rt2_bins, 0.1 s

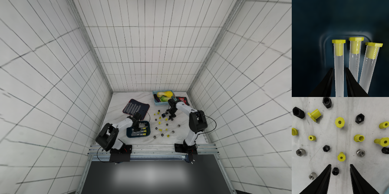R 293 -178 65, -13 23 -97, 92 38 -3, 44. L 187 140 22, 2 -27 -96, -100 -10 1, 27. Camera -126 69 923, 64 0 -76, -1 -100 0

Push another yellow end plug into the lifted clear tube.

0 128 128 126 128 128 130 136 127 130 137 129 129 128 163
